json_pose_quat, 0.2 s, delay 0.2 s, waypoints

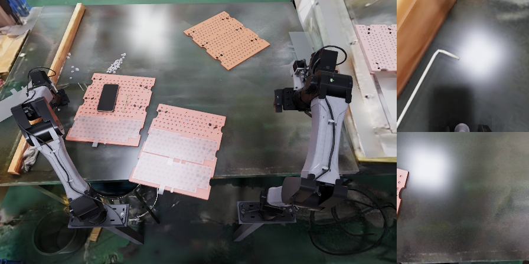R 273 -358 307, 47 -1 -88, -1 -100 0, 92. L 518 583 14, 46 25 -85, 47 -88 0, 25. Camera -194 -45 932, 51 -2 -86, -2 -100 1
{"right": {"position": [0.273, -0.358, 0.307], "rotation": [0.003, 0.971, -0.006, 0.240], "gripper": 0.092}, "left": {"position": [0.518, 0.583, 0.014], "rotation": [0.067, -0.933, -0.232, -0.266], "gripper": 0.025}}

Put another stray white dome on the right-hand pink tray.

{"left": {"position": [0.517, 0.583, 0.009]}}
